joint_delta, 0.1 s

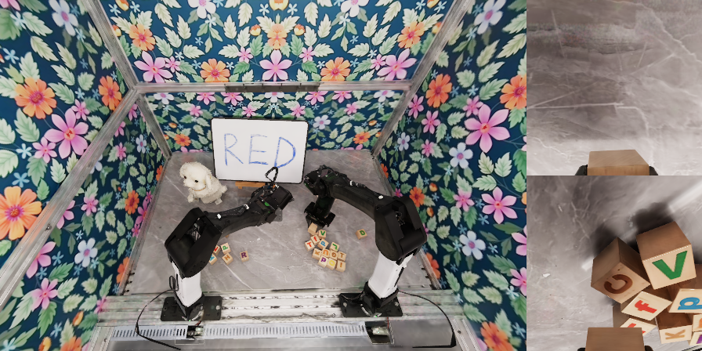R joints 25 106 78 -69 -12 64, 260 -143 80, -22 13 -97, -62 -78 4, 29. L joints -47 106 71 -30 -20 -40, 335 32 77, 51 -4 -86, -4 -100 2, 30. Camera -100 61 875, 62 -1 -79, -2 -100 0

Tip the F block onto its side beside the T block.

R494478499492505489471 L491557534518472486470
